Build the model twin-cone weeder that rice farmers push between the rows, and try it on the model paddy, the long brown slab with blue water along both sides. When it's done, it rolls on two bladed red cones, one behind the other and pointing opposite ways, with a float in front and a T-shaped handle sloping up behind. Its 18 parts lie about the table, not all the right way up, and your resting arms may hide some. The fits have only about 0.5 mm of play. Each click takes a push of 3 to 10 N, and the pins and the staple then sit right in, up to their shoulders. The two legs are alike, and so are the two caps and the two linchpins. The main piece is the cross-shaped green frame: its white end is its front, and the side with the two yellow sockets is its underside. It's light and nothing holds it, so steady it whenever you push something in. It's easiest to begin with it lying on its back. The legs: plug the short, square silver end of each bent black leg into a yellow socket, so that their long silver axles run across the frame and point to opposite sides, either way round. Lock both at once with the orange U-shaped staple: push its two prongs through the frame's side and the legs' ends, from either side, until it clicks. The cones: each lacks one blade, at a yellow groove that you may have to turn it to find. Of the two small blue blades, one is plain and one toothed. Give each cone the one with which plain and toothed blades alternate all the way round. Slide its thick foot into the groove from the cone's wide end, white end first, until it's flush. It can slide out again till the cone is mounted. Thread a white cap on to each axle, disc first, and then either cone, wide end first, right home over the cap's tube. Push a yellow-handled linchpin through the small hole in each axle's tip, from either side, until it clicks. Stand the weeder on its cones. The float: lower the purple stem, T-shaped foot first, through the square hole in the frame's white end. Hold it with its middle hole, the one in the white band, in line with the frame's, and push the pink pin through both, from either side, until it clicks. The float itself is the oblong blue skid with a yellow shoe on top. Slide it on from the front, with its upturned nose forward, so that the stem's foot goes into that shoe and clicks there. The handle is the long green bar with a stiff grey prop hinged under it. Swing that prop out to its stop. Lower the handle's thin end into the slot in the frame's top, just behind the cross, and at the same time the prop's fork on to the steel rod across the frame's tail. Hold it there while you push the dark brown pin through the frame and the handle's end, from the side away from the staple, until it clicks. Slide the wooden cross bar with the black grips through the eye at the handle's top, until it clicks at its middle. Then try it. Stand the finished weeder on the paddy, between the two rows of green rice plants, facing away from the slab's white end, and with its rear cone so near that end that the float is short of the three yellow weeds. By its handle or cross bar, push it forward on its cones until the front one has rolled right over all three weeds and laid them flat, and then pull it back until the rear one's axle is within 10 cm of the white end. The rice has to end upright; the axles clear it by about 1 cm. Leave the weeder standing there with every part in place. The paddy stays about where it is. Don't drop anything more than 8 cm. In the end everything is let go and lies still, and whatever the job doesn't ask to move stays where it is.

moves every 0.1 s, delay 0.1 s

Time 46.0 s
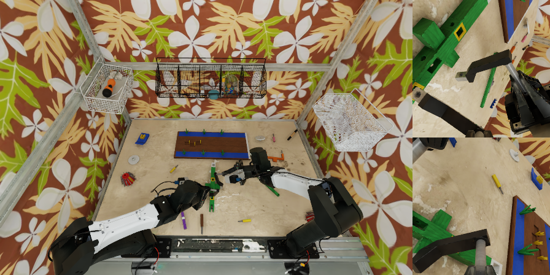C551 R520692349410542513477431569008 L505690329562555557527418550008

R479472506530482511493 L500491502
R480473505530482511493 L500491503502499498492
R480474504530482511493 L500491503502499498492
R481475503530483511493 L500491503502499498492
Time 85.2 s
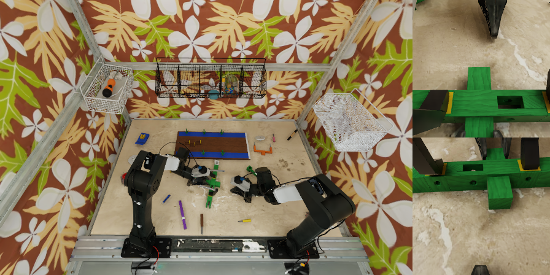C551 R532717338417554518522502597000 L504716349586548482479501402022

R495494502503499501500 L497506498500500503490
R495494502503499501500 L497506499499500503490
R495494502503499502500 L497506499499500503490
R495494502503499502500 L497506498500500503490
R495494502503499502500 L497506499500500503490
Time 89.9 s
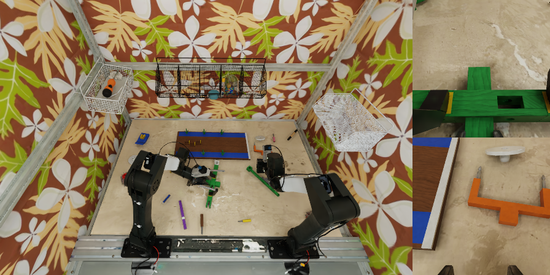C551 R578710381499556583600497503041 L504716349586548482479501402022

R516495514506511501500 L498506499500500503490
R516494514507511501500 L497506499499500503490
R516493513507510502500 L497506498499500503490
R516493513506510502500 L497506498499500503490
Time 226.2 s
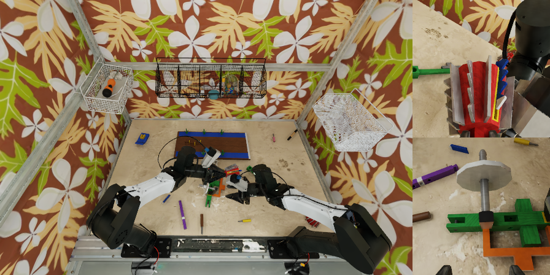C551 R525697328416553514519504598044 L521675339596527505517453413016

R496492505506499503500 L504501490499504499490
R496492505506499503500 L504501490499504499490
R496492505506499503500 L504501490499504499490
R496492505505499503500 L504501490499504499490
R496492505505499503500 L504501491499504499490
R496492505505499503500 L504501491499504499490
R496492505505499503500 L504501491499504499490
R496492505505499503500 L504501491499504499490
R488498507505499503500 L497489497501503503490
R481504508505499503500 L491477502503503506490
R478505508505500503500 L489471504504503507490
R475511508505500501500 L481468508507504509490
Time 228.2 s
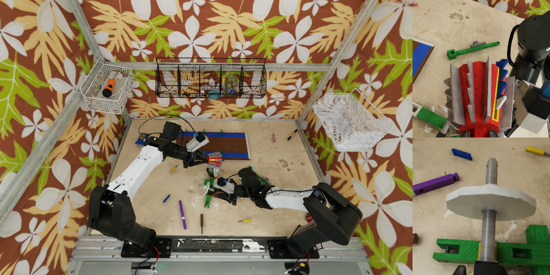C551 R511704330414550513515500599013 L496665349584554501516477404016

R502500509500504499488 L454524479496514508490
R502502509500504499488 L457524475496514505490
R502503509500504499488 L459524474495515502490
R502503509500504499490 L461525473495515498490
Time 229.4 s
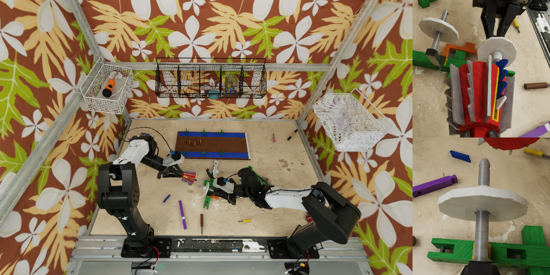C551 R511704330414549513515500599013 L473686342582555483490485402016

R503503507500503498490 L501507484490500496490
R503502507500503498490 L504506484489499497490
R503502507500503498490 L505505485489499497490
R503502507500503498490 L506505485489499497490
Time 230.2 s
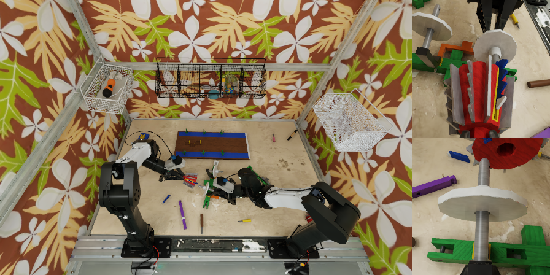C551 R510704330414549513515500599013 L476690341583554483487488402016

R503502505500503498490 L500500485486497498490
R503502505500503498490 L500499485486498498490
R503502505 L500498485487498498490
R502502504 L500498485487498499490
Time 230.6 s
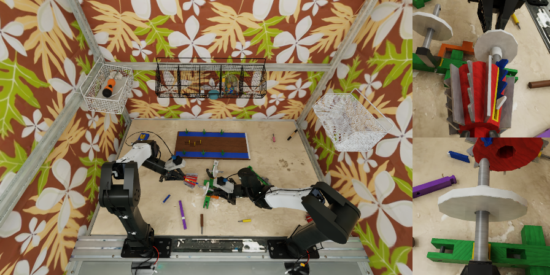C551 R511704330414549514516500599013 L476690341583554483488488402016

R502502504 L500499485486498499490
R502502504 L500498485487498498490
R503502505 L499498485487498498490
R503502504 L499499485487498498490
R502502503 L499499485487498499490
R502502502 L499499485487498499490
R502502502 L499498485487498499490
R502502502 L499499485487498499490
R501502502 L499499485487498499490
R502502502 L499498485487498498490
R502502502 L499498485487498499490
R501502501 L499498485486498499490
R501502501 L499498485486498499490
R502502501 L499498485487498499490
R502502502 L499498485487498498490
R502502502 L499498485487498499490
R501502501 L499498485486498499490
R501502501 L499499485486498499490
R501502501 L499498485487498499490
R502502502 L501497483486500497490
R502502502 L503495481485503496490
R502502501 L503495480484503496490
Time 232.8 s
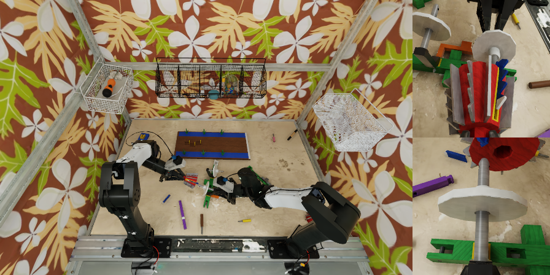C551 R511704331414550515517500599013 L476691341583553482487488402016

R501502501 L502494481485502497490
R501502501 L500492484486501498490
R501502501 L500492485487500498490
R502502501 L500493486487500498490
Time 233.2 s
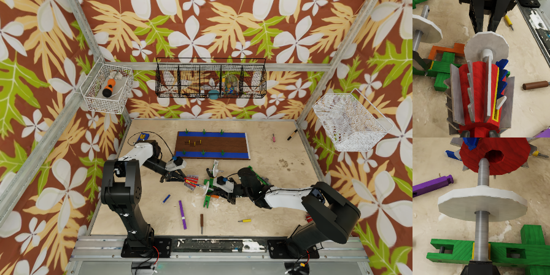C551 R511704331415550515517499599013 L477691340583552479484486402016

R502502501 L500494486487499498490
R501502501 L499494486487499498490
R501502500 L499494486487499498490
R501502500 L499494486487499498490
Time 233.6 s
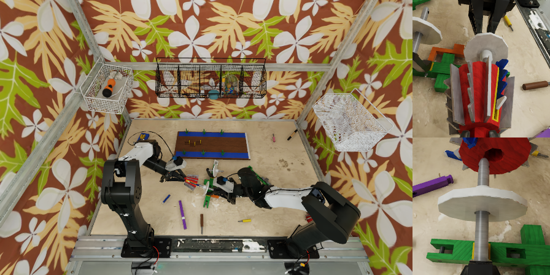C551 R511704331415550515517499599013 L477691340583552478483486402016

R501502500 L499494486486499498490
R502502501 L499494486486499498490
R502502501 L499494486486498499490
R502502500 L499494487487498499490
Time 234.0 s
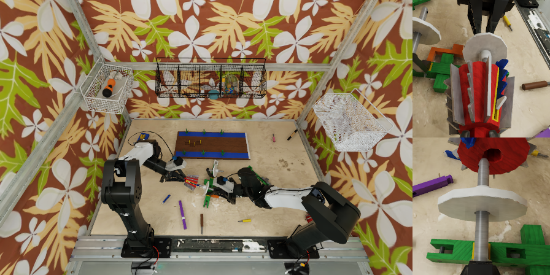C551 R511704331415550515517499599013 L477691340583552478483486402016

R501502500 L499494487487498499490
R501502500 L499494487487498499490
R501502500 L499494487487498499490
R501502500 L499494487487498499490
R502502501 L499494487487498499490
R502502500 L499494487487498499490
R501502500 L499494487487499499490
R501502500 L499495488489499499490
R501502500 L500496490491499499490
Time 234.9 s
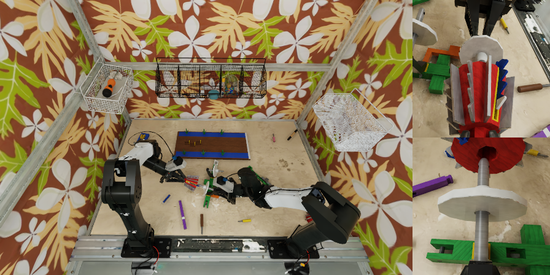C551 R511704331415550515517500599013 L477690338583550476483481403016

R502502501 L500496492493499499490
R502502500 L500497493493499499490
R501502500 L499497492493500500490
R501502500 L499497492493500500490
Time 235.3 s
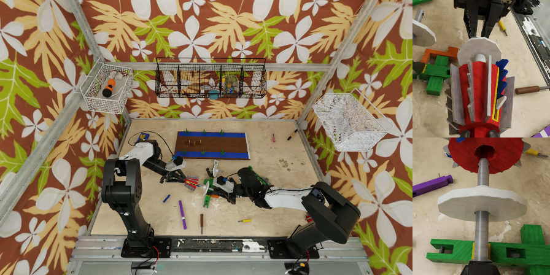C551 R511704331415550515517500599013 L477690338584549476483481403016

R501502500 L499497492494500500490
R501502500 L499498493494500500490
R501502500 L499498493494500500490
R501502500 L501499495494500500490
R501502500 L503501497494500500490
R501502500 L503501498494500500490
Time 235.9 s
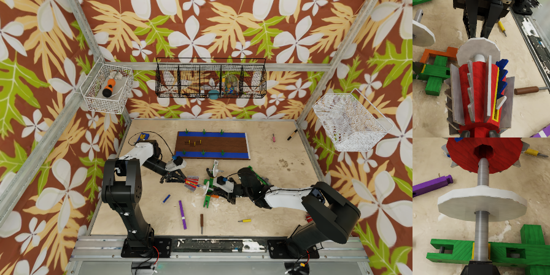C551 R511704331415550515517500599013 L477690338584549475484479404016

R501502501 L502500499495500500490
R501502500 L501499498496500500490
R501502500 L501498497496500500490
L501498497496500500490
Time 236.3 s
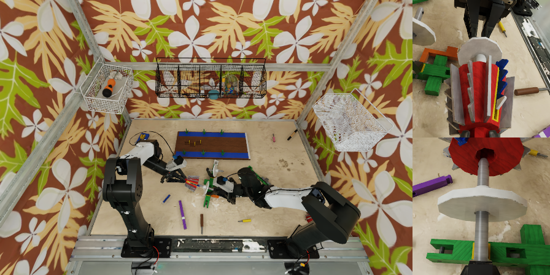C551 R511704331415550515517499598013 L478690339584548475484478404016

R501502500 L501498497496500500490
R501502500 L500498497497500500490
L500499497497500500490
L500499496497500500490
L500499496496500500490
L500499496496500500490
L500498496496500500490
L500498496496500500490
L500499496496500500490
L500498496496500500490
L500498496496500500490
R501501499 L500499496496500500490
L500499496496500500490
L500499496496500500490
L500498496496500500490
L500498496496500500490
R501501499 L500498496496500500490
R501501499 L500498496496500500490
L500498496496500500490
L500498496497500500490
L500499497
R501501499 L500499498
hold
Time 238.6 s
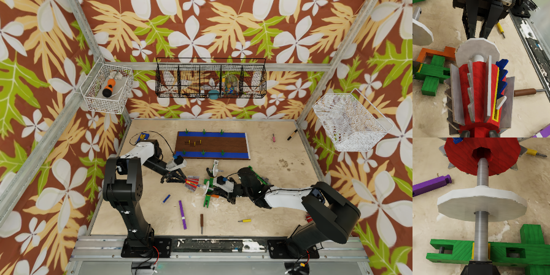C551 R511704331415550515517499598013 L478690338584548474484476404016

hold
L501500500
L503501502
L503501502
R501502499 L502501502
hold
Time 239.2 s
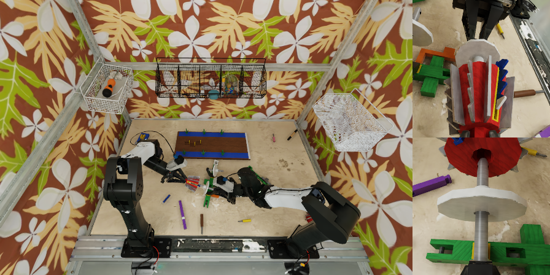C551 R511704331415550515517499598013 L478690338584548473484475405016

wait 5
L502501501
R501501499 L503502500
L505502500
R501501499 L505502499
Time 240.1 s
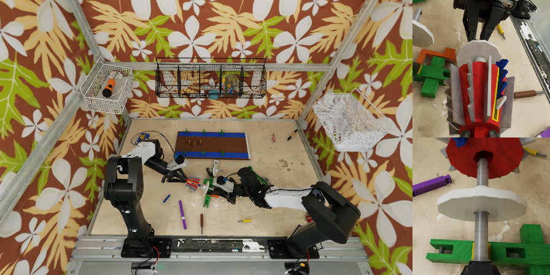C551 R511704331415550516517499598013 L479690339584548473484475405016

L503502499
L502502498
L501501498
L500501497
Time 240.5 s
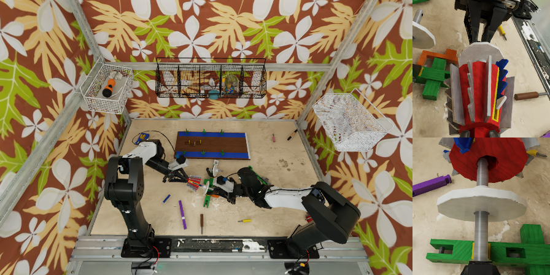C551 R511704331415550516517499598013 L480691339584548473484475404016

R501501499 L500501497
L500501497
L500501497
L500501497
R501501499 L500501497
L500501497
L500500498
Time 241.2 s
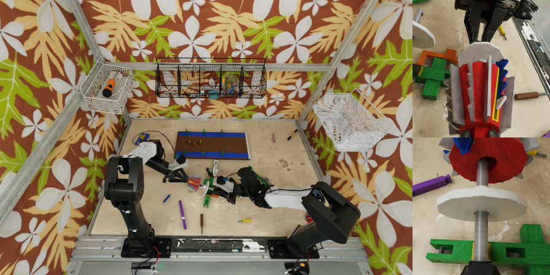C551 R511704331415550515517499598013 L480691339584548473484475405016

hold
hold
hold
hold
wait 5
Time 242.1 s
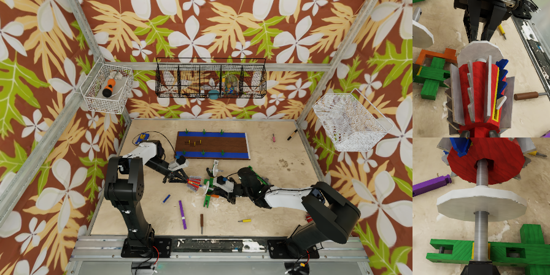C551 R511704331415550515517499598013 L480691338584548473484475404016

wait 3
L503501499
L506502498
L507502498
L508502500
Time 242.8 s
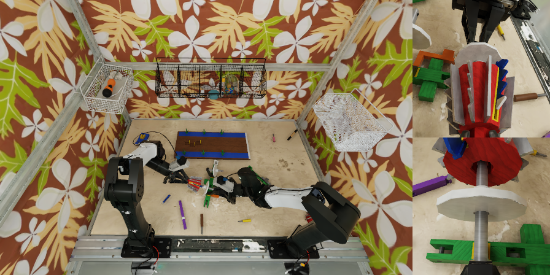C551 R511704331415550515517499598013 L481691337584548472483475405016

L508502501
L507503502
L507503501
L508503502
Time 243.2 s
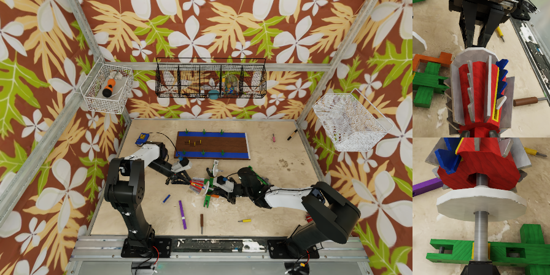C551 R511704331415550515517499598013 L484692337583548472483474405016

L507502502
L508502501
L508503501
L508503501
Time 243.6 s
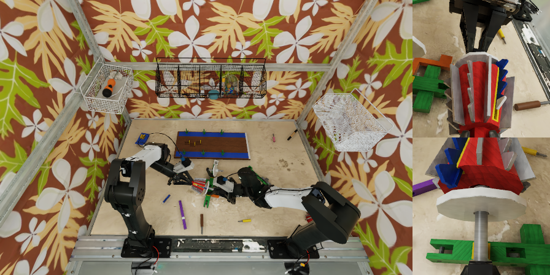C551 R511704331415550515517499598013 L486692336584548473483475405016

L508503501
L508503501
L508502501
L508503501
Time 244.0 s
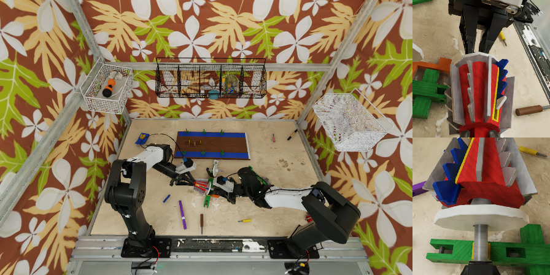C551 R511704331415550515517499598013 L488693336584548473484474405016

L510503500
L510503500
L511504500
L512504500
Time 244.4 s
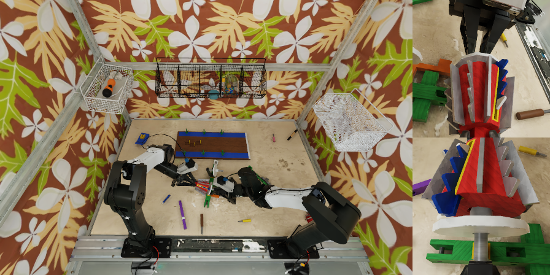C551 R511704331415550515517499598013 L490693335584548474485474405016

L512504500
L512504500
L513504500
L513504499
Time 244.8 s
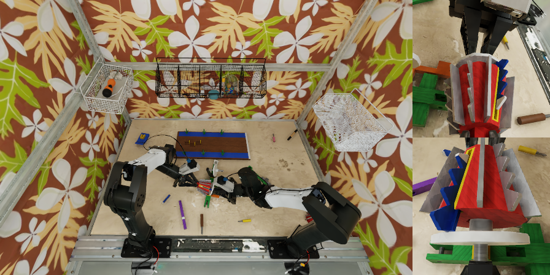C551 R511704331415550515518500598013 L492694335584548474486474405016

L514505499
L514505499
L513505499
L513505499
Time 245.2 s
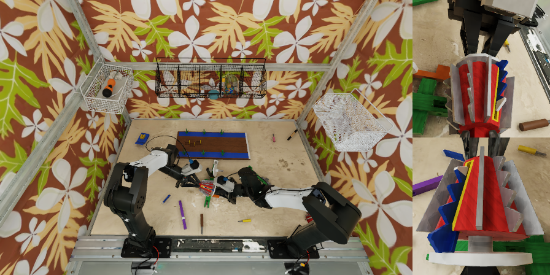C551 R511704331415550515518500598013 L495694335584548474486474405016

L513505499
L512504499
L513504499
L514505499
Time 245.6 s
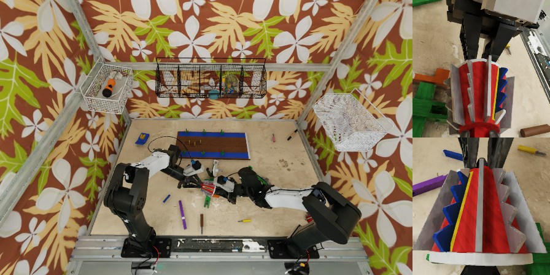C551 R511704331415550515518500598013 L496695334584548474487473405016

L515505498502502499490
R498501500 L515505498502503499490
R498501501 L500500500500500500490
R497501501
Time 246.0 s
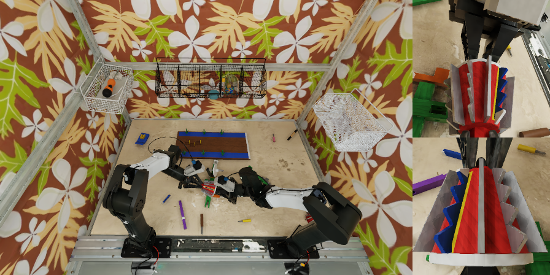C551 R512704331415550515518501598013 L497695334584549475488472405016

R497501501
R497501501
R497501501
R497501501
R497501501
